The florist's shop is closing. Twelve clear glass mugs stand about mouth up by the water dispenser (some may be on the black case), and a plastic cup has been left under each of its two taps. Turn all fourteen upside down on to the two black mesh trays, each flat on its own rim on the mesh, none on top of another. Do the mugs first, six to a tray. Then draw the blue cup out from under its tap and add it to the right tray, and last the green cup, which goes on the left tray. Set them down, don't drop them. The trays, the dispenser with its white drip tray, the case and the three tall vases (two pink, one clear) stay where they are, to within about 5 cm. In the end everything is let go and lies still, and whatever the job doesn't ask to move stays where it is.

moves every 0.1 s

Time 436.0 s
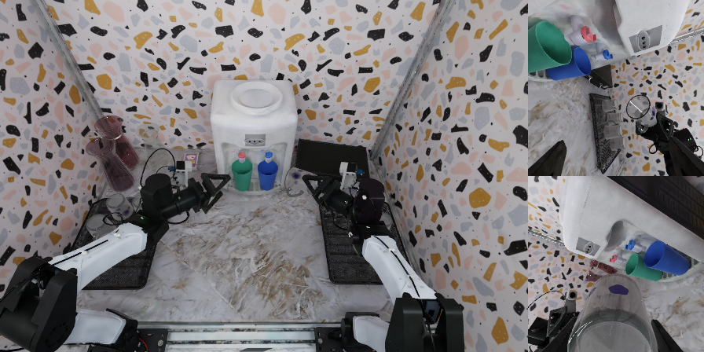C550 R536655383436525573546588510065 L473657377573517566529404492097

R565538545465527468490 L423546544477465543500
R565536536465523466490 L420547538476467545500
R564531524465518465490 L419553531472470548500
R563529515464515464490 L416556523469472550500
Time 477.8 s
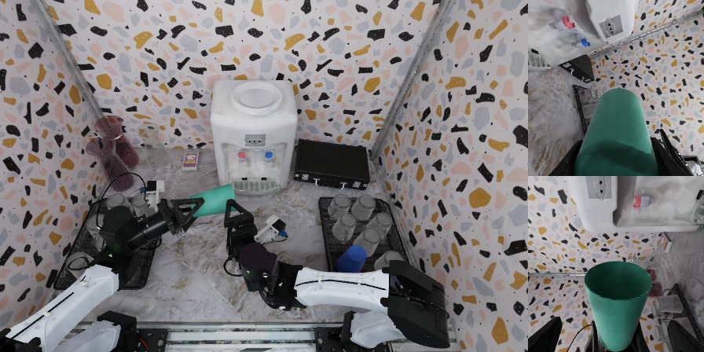C550 R482651350459507591498600492098 L461650355578498562515404478062

R518512476498503496500 L436523540482473538490
R512513483498501495500 L428526532478474541490
R509516493498501495500 L420535513473477544490
R507516498499501495500 L416540497468481545490
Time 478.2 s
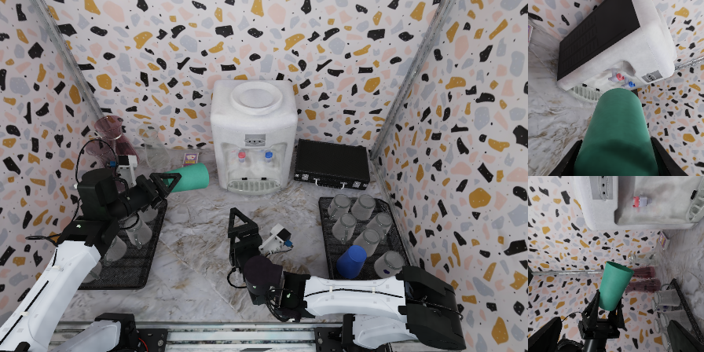C550 R485650344459507591498600491098 L440646370552530580554416497062

R506515500499501495500 L415543474464486546490
R505514500499501495500 L415543457460490546490
R505511500499501496500 L420544434455496544490
R505511500499501496500 L427544419451500542490
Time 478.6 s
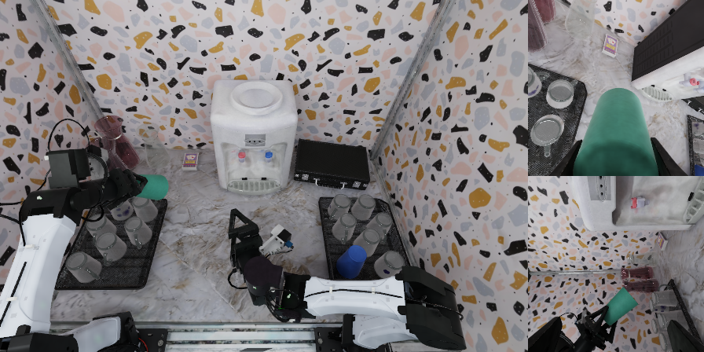C550 R485652344459508591499600491098 L414650365518568572583451526062

R504510500499501496500 L442542401447504538490
R503507500 L455538390445508534490
R502504500 L474540406455508522490
R501502500 L486542427466506512490
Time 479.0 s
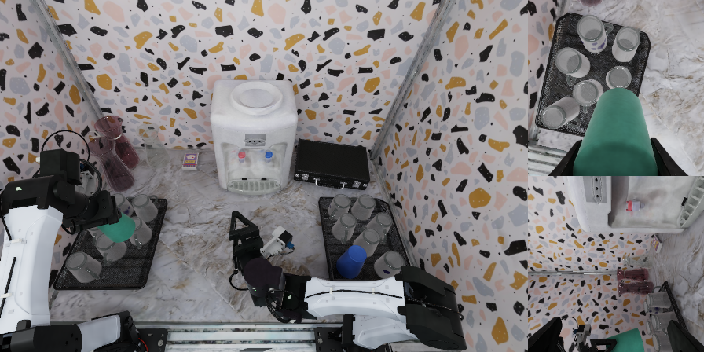C550 R486654344460510591502599490098 L402659343495592539594491532062

L496542452478502503490
L502540467486500499490
L503526479492498498490
L502515485495498498490
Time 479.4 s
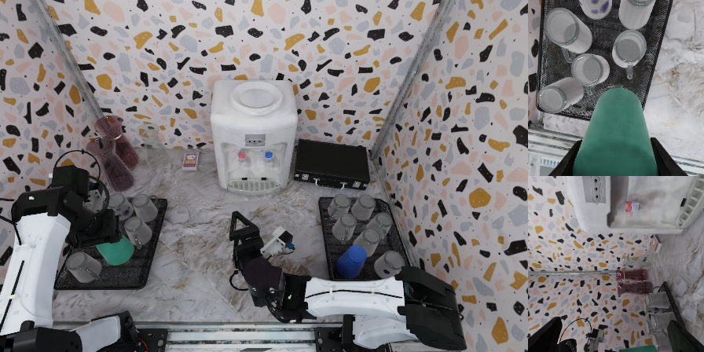C550 R486654344461510591502599490098 L402669336495596527595497530062

L500506489497497498490
L501506488496497498490
L501506486495497498490
L502507485495497498490
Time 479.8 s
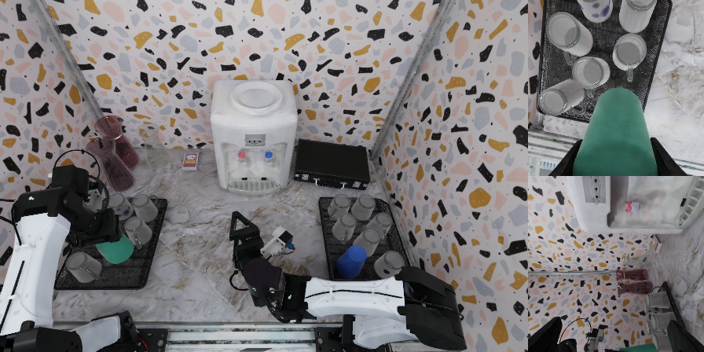C550 R486654344461510591502599490098 L402669337494596528595497531062

L502507486495498498490
L502505488496498498490
L502503492497498499490
L501502496
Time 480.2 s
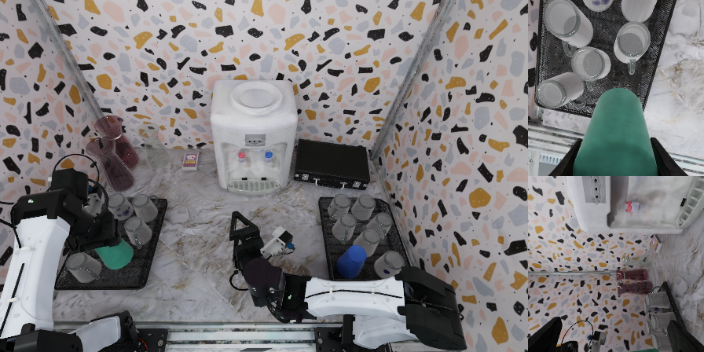C550 R486654344461510591502599490098 L402670334495597525595497532062

L501501498
hold
hold
hold
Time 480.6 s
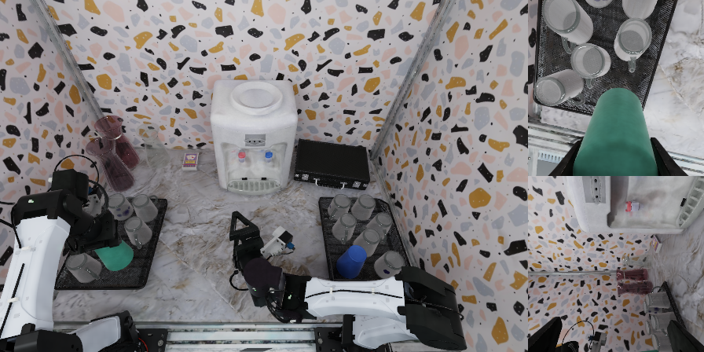C550 R486654344461510591502599490098 L402670333495597524594497533062

hold
L499511503501501500490
L497522506502501500490
L497536508503501501490
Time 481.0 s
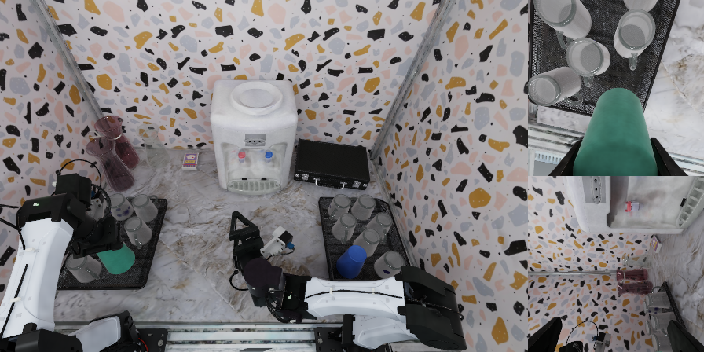C550 R486654344461510591502599490098 L402676332496597522594497534062

L495542512505501501490
L495541513506501502490
L494537514506501502490
L495527514507502502490
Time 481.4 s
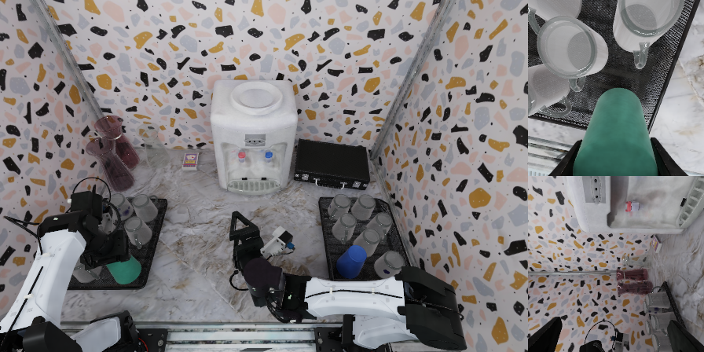C550 R486654344461510591502599490098 L402691331496598520594497534062

L495521513506502502490
L496513512506502502490
L496509510505502501490
L497505508504502501490
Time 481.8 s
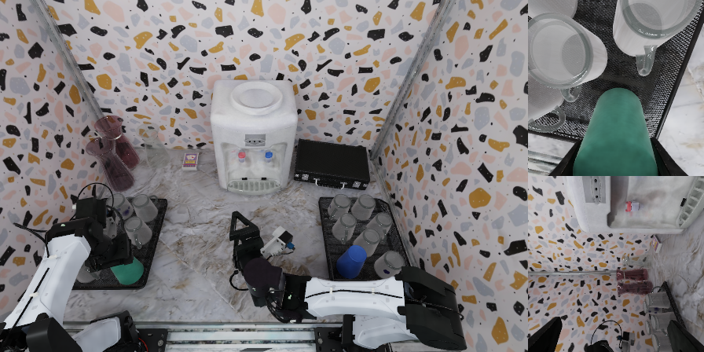C550 R486654344461510591502599490098 L402696333495597523594497534062

L497505506
L498505504501502500518
L498504503500502500518
L499504502500502500515
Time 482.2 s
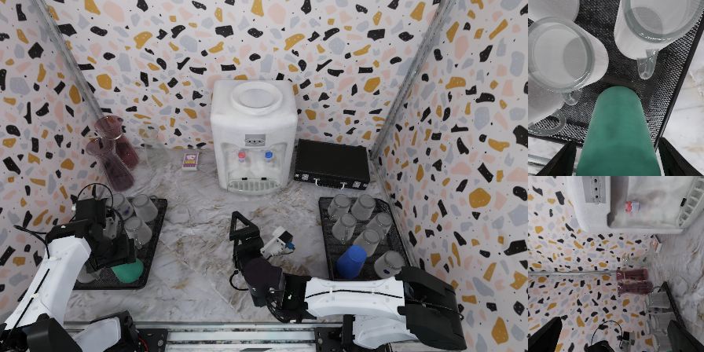C550 R486654344461510591502599490098 L401696333495597524594497534078

L499502503
L499502503
L499502502
L500493500
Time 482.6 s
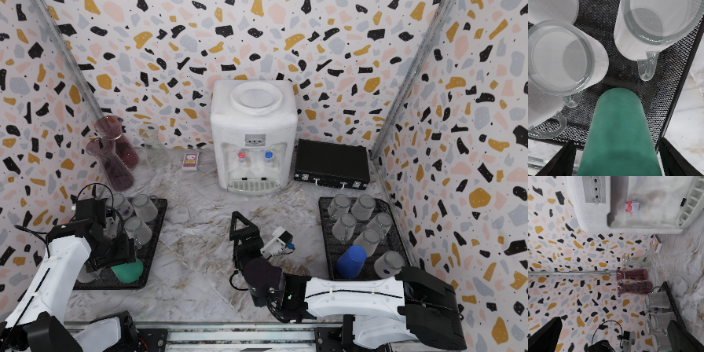C550 R486654344461510591502599490098 L401697333495597525594497533078

L501484498499501499500
L502463496497500499500
L502444495497500499500
L501445498499500500500
